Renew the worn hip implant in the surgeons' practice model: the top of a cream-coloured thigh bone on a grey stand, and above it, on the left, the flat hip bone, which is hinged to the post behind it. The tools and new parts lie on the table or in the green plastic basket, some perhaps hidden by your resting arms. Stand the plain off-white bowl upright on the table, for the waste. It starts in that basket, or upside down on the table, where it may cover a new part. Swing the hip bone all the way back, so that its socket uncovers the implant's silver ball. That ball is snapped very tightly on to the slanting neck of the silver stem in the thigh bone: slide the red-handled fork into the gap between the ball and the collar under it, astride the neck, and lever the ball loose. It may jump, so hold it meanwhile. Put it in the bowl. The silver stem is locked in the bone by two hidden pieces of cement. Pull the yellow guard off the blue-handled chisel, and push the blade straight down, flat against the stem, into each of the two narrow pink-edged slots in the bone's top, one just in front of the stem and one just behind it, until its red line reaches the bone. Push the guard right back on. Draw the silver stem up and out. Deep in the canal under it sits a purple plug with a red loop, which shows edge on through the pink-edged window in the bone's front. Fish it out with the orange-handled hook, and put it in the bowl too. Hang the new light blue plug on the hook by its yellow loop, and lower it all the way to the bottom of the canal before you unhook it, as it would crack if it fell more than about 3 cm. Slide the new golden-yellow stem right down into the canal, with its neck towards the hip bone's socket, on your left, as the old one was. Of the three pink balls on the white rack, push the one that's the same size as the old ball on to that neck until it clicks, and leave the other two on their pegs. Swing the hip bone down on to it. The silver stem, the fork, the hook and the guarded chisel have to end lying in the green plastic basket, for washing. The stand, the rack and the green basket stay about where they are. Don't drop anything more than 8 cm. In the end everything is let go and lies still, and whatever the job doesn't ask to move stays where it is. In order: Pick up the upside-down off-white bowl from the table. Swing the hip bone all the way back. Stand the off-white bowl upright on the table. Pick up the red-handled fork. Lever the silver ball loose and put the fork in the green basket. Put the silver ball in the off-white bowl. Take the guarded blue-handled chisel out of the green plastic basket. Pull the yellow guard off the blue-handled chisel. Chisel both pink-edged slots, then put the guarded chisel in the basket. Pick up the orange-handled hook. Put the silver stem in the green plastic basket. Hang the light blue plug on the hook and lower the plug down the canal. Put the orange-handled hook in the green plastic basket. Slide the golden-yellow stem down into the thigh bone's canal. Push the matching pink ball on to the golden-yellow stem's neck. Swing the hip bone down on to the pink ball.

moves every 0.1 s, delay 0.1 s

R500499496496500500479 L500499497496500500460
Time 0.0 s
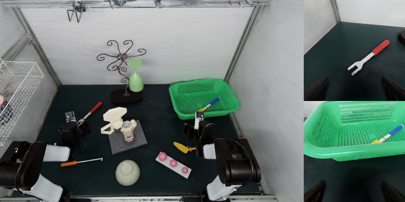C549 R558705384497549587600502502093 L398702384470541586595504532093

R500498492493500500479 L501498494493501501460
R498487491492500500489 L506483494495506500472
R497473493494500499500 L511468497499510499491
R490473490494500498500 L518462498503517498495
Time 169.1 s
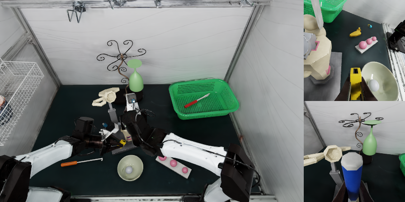C549 R478647367469528591595510529018 L467691345588546509525471408016

R549505481484509508490 L523484481484503509490
R551509479482509508490 L523485480483503509490
R546512480483508507490 L521488480483502509490
R547514479482508507490 L523490478481503510490
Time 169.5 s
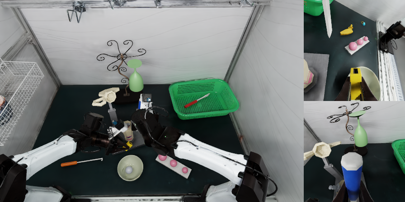C549 R489647363472537589595521521018 L475685341586551499521462410016

R547515477481508508490 L525490476479503511490
R539513480484507506490 L520491481483503509490
R539511480484507507490 L521489480483503509490
R539512479483507507490 L523488478482504510490
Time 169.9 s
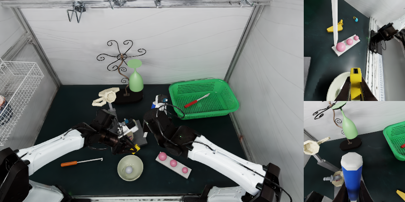C549 R500649359474548584594532511018 L483681335582556486520449416016

R534511483485506506490 L521489481485503509490
R536510481485507507490 L523488479484504509490
R536510480484507508490 L523487477482504510490
R531508483486506506490 L520490480485504508490
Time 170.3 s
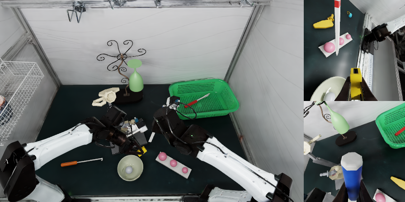C549 R511651356475558577591542498018 L493676330576559473520438424016

R533509482485507507490 L521488477484504508490
R534510480483507509490 L522486474481505509490
R537511478480507511490 L525484475481505509490
R535510475478506513490 L522486476482505507490
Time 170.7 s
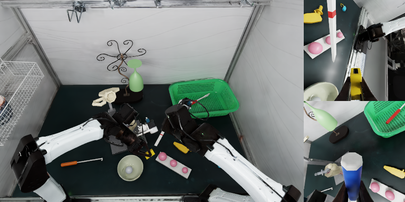C549 R521655355476567570586548483018 L502673326571559461521430432016

R530509476478505513490 L510492481487503506490
R525506478480504512490 L503495486490502504490
R518502480485503510490 L501495490494502502490
R513501480487503509490 L501495491495502501490
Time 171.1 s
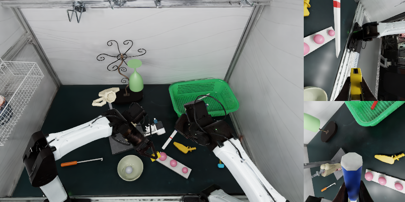C549 R531658352473577558577554465018 L504672323567559456524426437016

R511501481488504508490 L502495492496502501490
R509499484490504507490 L502495493496502500490
R504497486493503505490 L502495493497502500490
R497498486496502502490 L501496494
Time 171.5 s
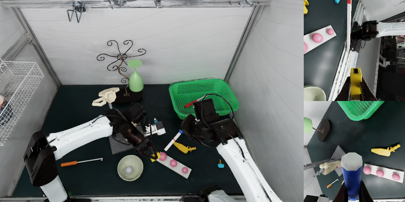C549 R534659350470580552572555457018 L504671322567558454523425438016

R496497488497502501490 L501498495
R496497488498501500490 L500499498
R498497489
R499497489499500498490
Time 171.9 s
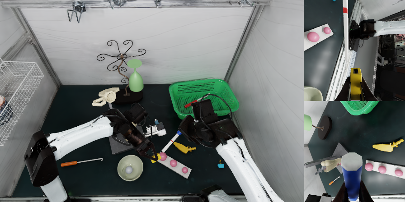C549 R532659349467580550570556457018 L504670321566558452523424439016

R502497490
R505497492
R507497492500502498490
R506497492500502498490
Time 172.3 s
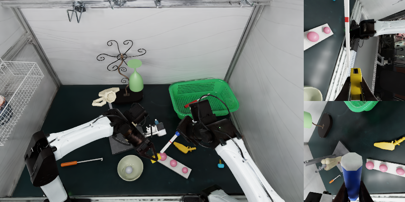C549 R530659348466580550570556457018 L504670321566558452523424440016

R506497492500502498490
R506497492500502497490
R506498493
R505498495
R503498498
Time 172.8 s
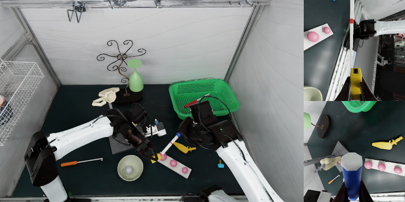C549 R531659346469581550571555456018 L504670321566558452523424440016

R501498500
R500497501
R499498501
hold
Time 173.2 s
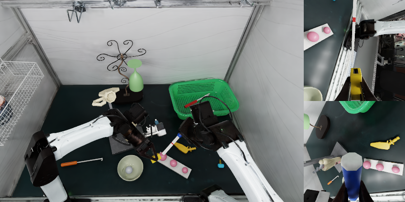C549 R532659346470581550571554456018 L504670321566558452523424440016

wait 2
R499500500499499502490
hold
R498501499498499503490
R497502499498498503490
R498503499497498504490
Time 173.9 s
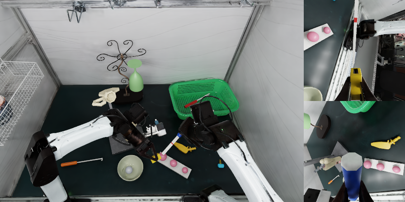C549 R532658346468581550571555456018 L504670321566558452523424440016

R498504499497498504490
R499505499497498503490
R499506498498498501490
R499506499
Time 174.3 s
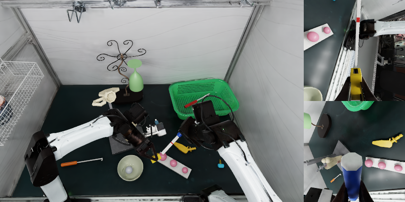C549 R532658346466580549569557455018 L504670321566558452523424440016

R500506499
R500506499
R500506499
R500506499
R500506499
R500506499
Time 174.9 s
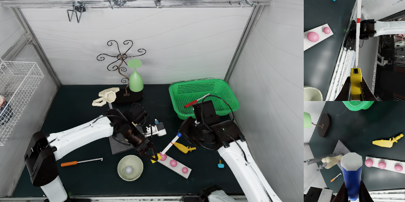C549 R532658346465580548569557455018 L504670321566558452523424439016

R500505499
R500503500
hold
hold
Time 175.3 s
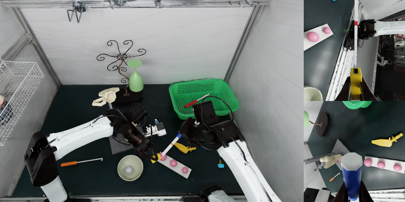C549 R532660345465581547570556455018 L504670321566558452523424439016

hold
R499500500
R498500499500501500490
R496500498
R495500497500503501490
R494499497500504502490
R495498497500505503490
R497497497501507505490
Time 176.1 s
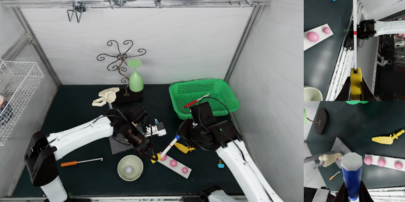C549 R529661344464582545569556454018 L504670321566558452523424440016

R498497496500509506490
R500499495500510508490
R501501495499511509490
R502503494499511510490
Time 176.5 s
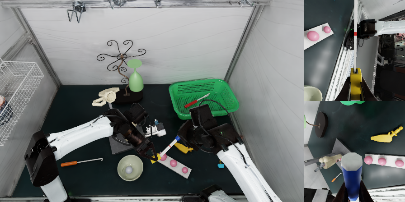C549 R530662343465581547564557449018 L504670321566558452524424440016

R503503494499511510490 L502499501
R502503493498511510490 L502498501
R500503493498510510490 L502498501
R498502495498508509490 L502498501
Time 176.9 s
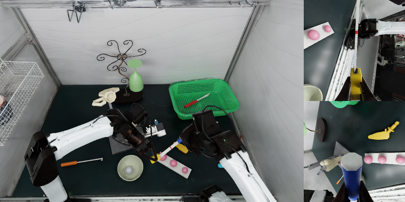C549 R533664341465579550555560442018 L504671321566558452524424440016

R497502495498507509490 L502498500
R495502494498506509490 L503498500
R494502493498506509490 L502498501
R494502493498504508490 L502497501
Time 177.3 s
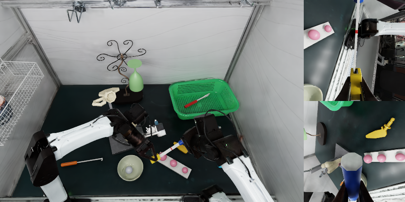C549 R534665339466579552547562437018 L504671321565559452525424440016

R493503493498503508490 L502497501
R492501495499501507490 L503497500
R492501496499500506490 L503497500
R491499496499499505490 L502497501
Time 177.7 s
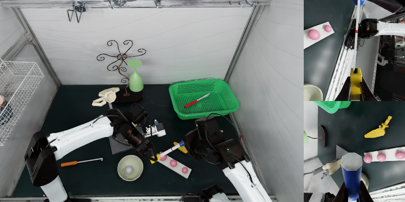C549 R535666338466577554543563436018 L504671321565559452524424440016

R491498496499498505490 L502498501
R490499496499498505490 L502498500
R490499496498498505490 L502498500
R490499496498498505490 L502498500
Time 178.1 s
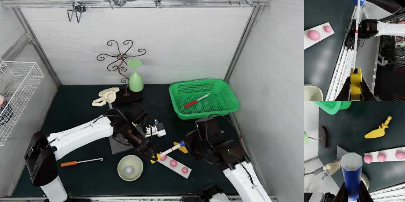C549 R535666338467577554542564435018 L504671321566559452524424440016

R490498497499497505490 L502498500
R490498497499497505490 L502498500
R490498497499497505490 L502498500
R490498497499497505490 L502498500
R490498497499497505490 L502498500
R490498497499497505490 L502498500
R490498497499495505490 L502498500
R490498498499494505490 L502498500
R491499500499492504490 L502498500
R492499502499491504490 L501498500
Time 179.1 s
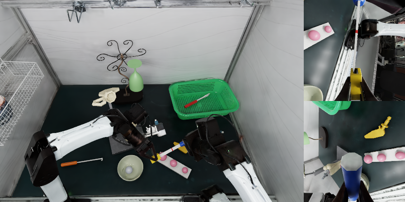C549 R535666338466577554542564435018 L504671321566558453524424439016

R493500503499491503490
R495500504499491503490
R497499505500492501490
R498498505500492499490
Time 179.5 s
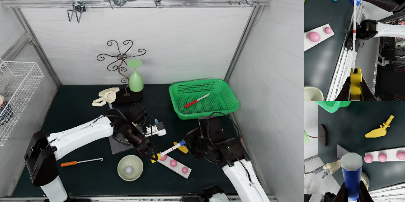C549 R535667340462577551543564436018 L505671321567558453523424439016

R497496505501492497490 L499500498
R496495504502492496490 L499500498
R497494503502492495490 L499500498
R497494503502493495490 L499500498
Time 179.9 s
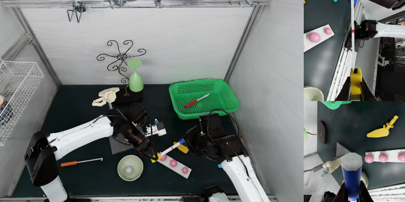C549 R535666341461577550546563438018 L505671321567558453523424439016

R497493503502492494490 L499500498
R497494503502493494490 L499500498
R498494502502493494490
R498494502501494495490
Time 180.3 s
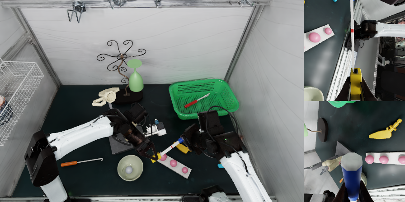C549 R533665342461578549553563443018 L504671321567558453523424439016

R499495501501495495490
R499495501501496496490
R500496500501497497490
R500498500500498497490
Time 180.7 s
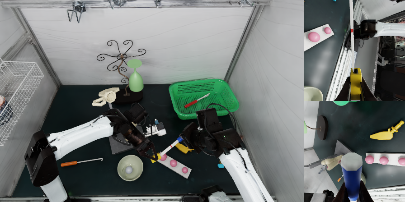C549 R533664343460579547556562445018 L504671321566558453523424439016

R501498500
R501498500
R501498500
R501498500
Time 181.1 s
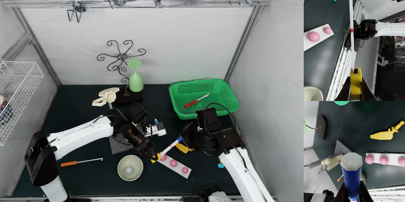C549 R532664343461579547556561445018 L504671321566558453523424439016

R501498500
hold
hold
hold
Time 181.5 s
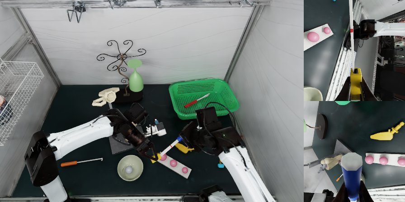C549 R532664343461579547558561446018 L504670321567557452523424440016

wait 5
R502501500
R503501500
R505500500
R506500500
R505499500
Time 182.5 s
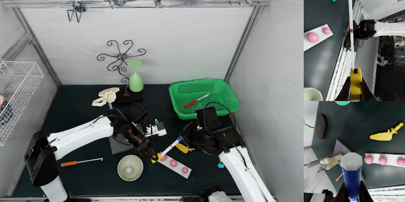C549 R533664343462580546559560446018 L505670321567557452521424439016

R503497500500501501490 L497502501
R502495501 L496503501499499503490
R501494502501502502490 L496504501499499504490
R501493502502502502490 L496504501499499504490
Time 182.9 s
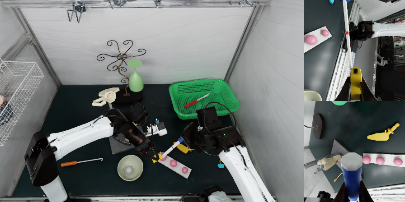C549 R534665343463581545560558445018 L506669321568556452520423439016

R501493503503502502490 L496504501499499504490
R501492504503502503490 L497503501500499503490
R501492504503502503490 L498503501
R501492504503502502490 L499502502
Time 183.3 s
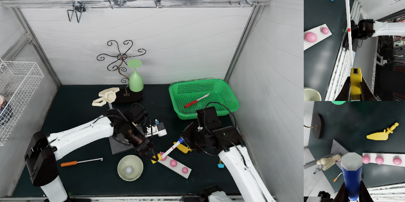C549 R534665342463581544560558444018 L505670320567557451522423440016

R500493503503501502490 L499501502
R500495502503501502490
R500497502
R500498502
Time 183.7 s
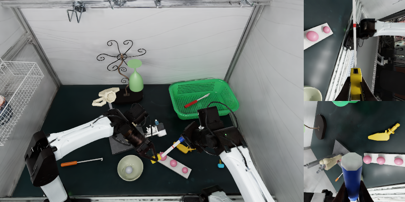C549 R534663343462580546558560445018 L504670320566558452523424440016

R499501502
R500502501
R500502501
R500503500
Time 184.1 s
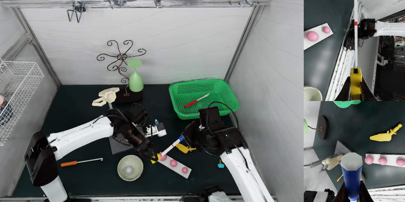C549 R534662343461579548558561446018 L504670320566558452523424440016

R500503500
R500503500
R500503500
R500503500
R499503499
R498503498
R497502498
R496502497
